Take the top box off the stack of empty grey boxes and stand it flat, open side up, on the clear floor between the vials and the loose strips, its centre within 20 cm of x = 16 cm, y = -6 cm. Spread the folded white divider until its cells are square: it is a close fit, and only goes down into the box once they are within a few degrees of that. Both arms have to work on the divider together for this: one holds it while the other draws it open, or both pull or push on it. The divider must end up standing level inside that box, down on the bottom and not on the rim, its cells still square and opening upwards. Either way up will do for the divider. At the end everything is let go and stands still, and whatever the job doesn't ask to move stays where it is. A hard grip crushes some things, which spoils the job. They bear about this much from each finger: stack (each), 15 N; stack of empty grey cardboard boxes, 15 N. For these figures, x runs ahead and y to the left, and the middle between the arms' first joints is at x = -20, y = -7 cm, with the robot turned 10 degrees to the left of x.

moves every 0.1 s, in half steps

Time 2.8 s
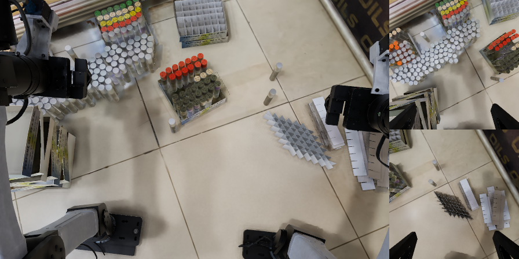C572 R572627301505587549599501489094 L435627317505589546600500490095

L488504483502498500488
L474508467504496499488
L459512447506494499474
L454504437512496500480
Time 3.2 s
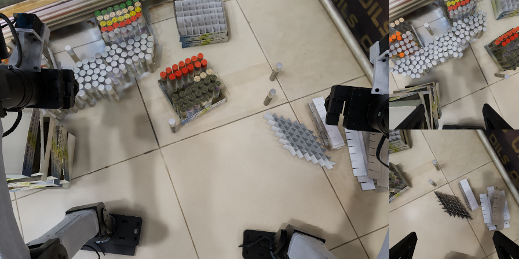C572 R572627301505587549599501489094 L430631311502589545600500495069

L465500446514500500489
L467502448514502500478
L465506450512504498479
L464510452512504498489
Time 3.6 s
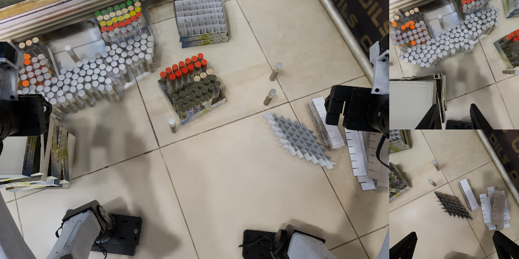C572 R572627301505587549599501489094 L421632301499587549600500503043

L474506457510508499482
L487506463510512499482
L494504470508512497491
L501504476508512497500
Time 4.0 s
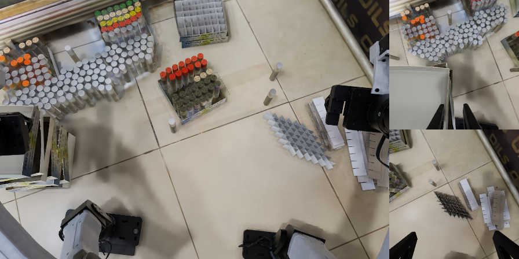C572 R572627301505587549599501489094 L415634295497585552600500505025

L504502481508510497500
L506500483506510497500
L511504489505508495500
L511508493505508495500
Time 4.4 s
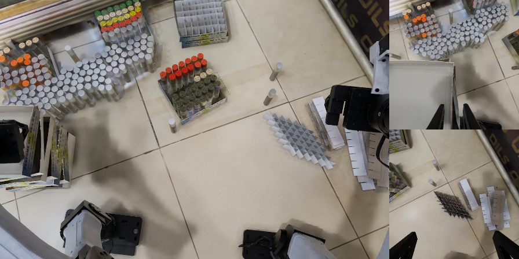C572 R572627301505587549599501489094 L414635292498585553600500503025

L513512494505508495500
L509512495506506497500
L510504499506506497500
L508498501506504499500
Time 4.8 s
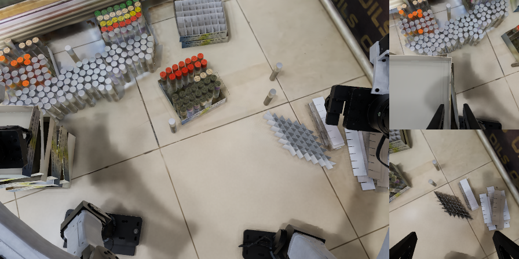C572 R572627301505587549599501489094 L414637291500585553600499502025

L507494505506504499500
L507494505506504499500
L507494505506504499500
L506494503506504499500
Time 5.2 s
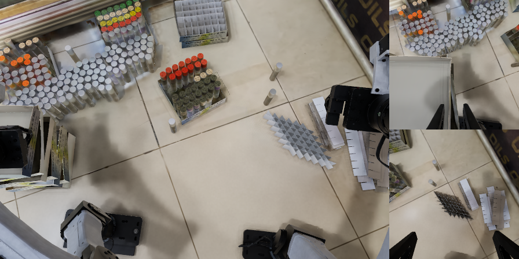C572 R572627301505587549599501489094 L415637291500585553600499502025

L506494503506504499500
L504496501
hold
hold
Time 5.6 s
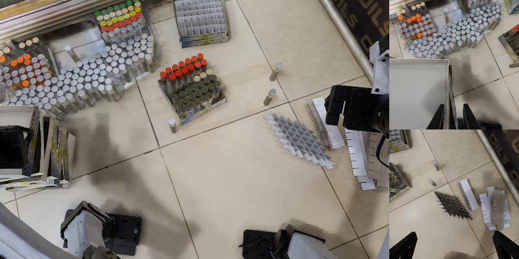C572 R572627301505587549599501489094 L415637291501583555600499500025

hold
hold
L498516500500496500500
L498530500500492500500
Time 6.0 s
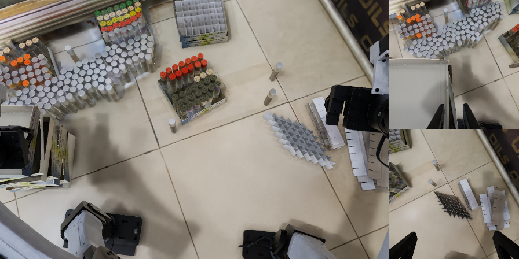C572 R572627301505587549599501489094 L416638291501583555600498500025

L498538500500492500500
L494534503500494500500
L490530503500494502500
L491530505
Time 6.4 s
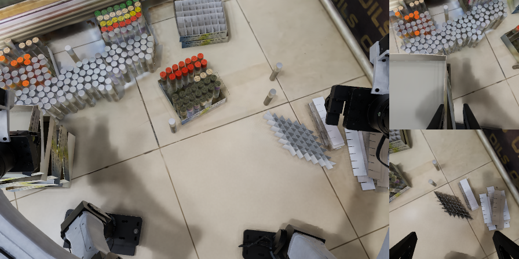C572 R572627301505587549599501489094 L416642291500582558600500501025

L494528501496496501481
L494524499492494497481
L495524495489494493492
L499524492487494492500
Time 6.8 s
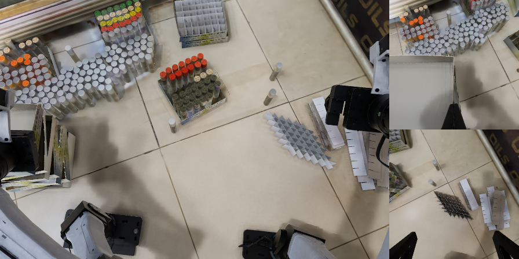C572 R572627301505587549599501489094 L415643292497580560600502502002

L499524492487496494500
L499524492487496494500
L501502492487496494500
L501480492489496493500
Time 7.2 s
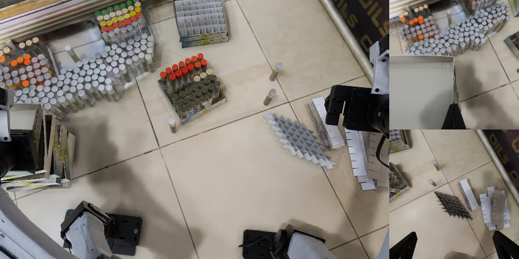C572 R572627301505587549599501489094 L415643292497581559600501502002

L503456490489496493500
L505436491496498497500
L507442493
L509462493
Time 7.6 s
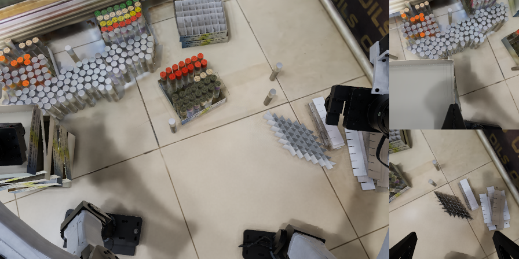C572 R572627301505587549599501489094 L414637292500584555600498503002

L511480493
L507484495
L504482498
L502480500
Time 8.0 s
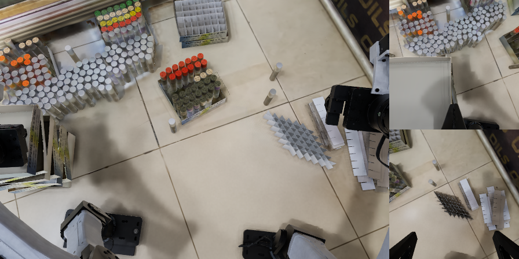C572 R572627301505587549599501489094 L415637291501584554600497503002

L502482500
L502486500
L502492500
hold
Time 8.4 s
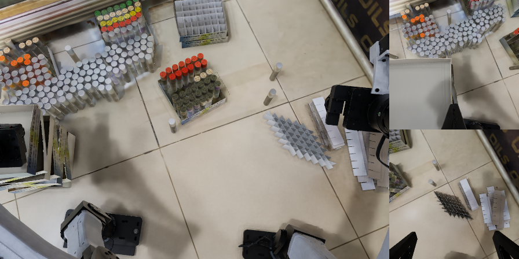C572 R572627301505587549599501489094 L415635291499583555600499504002

hold
hold
hold
L498500500500500500521
L500500500500500500521
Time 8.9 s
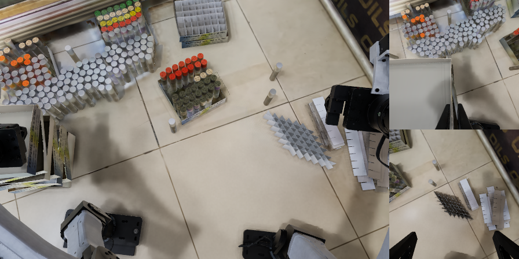C572 R572627301505587549599501489094 L415635291499583555600499504017

L500500500500500500511
hold
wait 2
L499520504500496500500
L499536506500492500500
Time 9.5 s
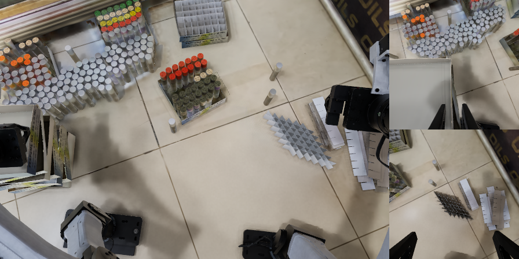C572 R572627301505587549599501489094 L415636291499583555600498504022

L497540506500490500500
L493538505500490502500
L487532508501492504500
L487534508501494504500
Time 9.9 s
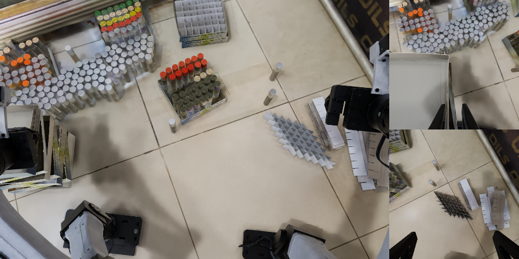C572 R572627301505587549599501489094 L416641291498584555600497508022

L487528508
L489526507
L491524505
L493524505
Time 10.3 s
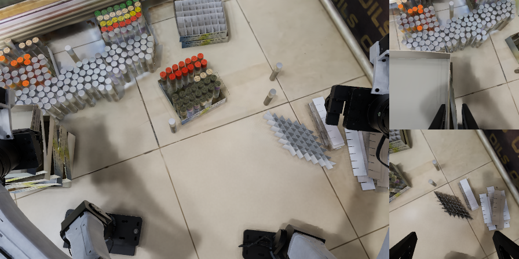C572 R572627301505587549599501489094 L416645292497583555600498509022

L492524503
L492522503
L492516503498498502484
L492510503498500502484
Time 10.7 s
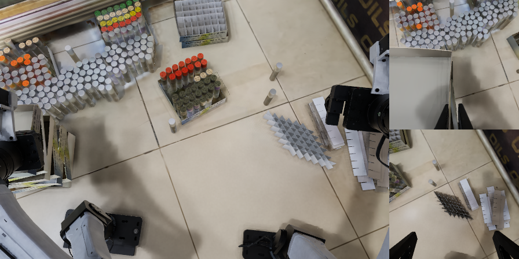C572 R572627301505587549599501489094 L416646292497583555600498509008

L492508503498500502493
L492508503
L494508503
L494508503
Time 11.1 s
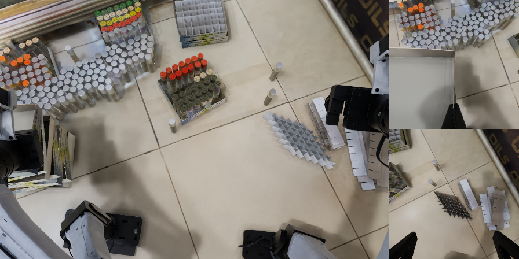C572 R572627301505587549599501489094 L415646292496583555600499509003

L496508502
L498508500
L500506498
L500506498
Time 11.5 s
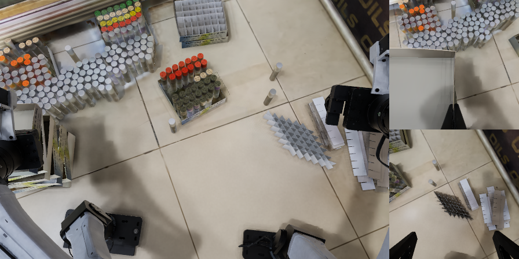C572 R572627301505587549599501489094 L415647292495583556600499509003

L500506498
L500506498
L500504498
L500504498
L500504498
L500504498
L500504498
L502504498
L502504498
L502482498
L502462498
L502438498
L504418499
L508428499506500503500
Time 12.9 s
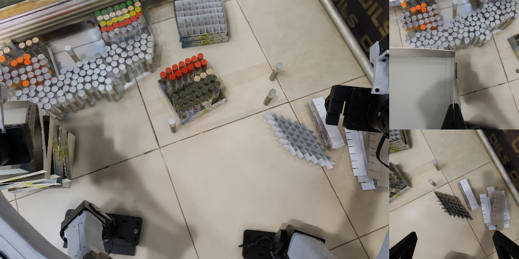C572 R572627301505587549599501489094 L413641293496585552599498510003

L512450497508500503500
L513472494506502501500
L512476498508502501500
L508474501510502503500
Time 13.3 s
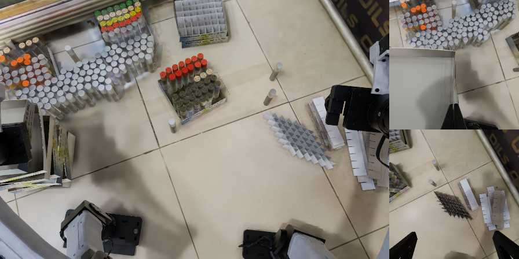C572 R572627301505587549599501489094 L414640292497586551599497510003

L506472503511502505500
L506472503511502505500
L506478503508502503500
L504488503506502501500
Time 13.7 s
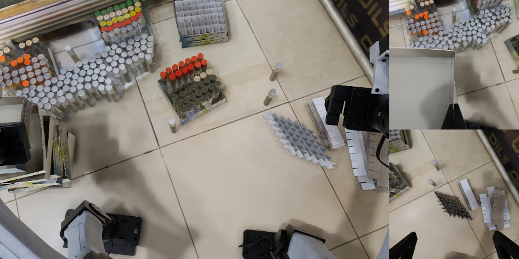C572 R572627301505587549599501489094 L415636292495584554600499510003

L502498504
hold
hold
hold
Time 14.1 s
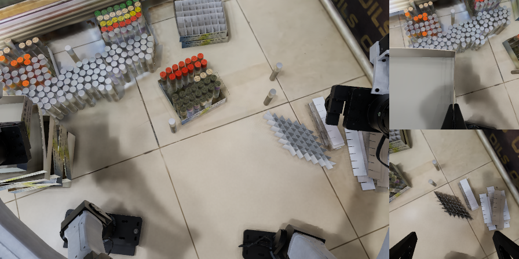C572 R572627301505587549599501489094 L415636292496583555600499509003

hold
L526502497500508500500
L552502495500516500500
L577504490500524500500
L589508483496526499500
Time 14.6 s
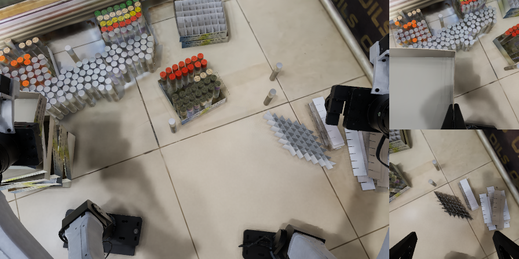C572 R572627301505587549599501489094 L424635292502582558600501496003

L588514479494524497500
L556516483492512497500
L550518484490508497500
L553518485490508499500
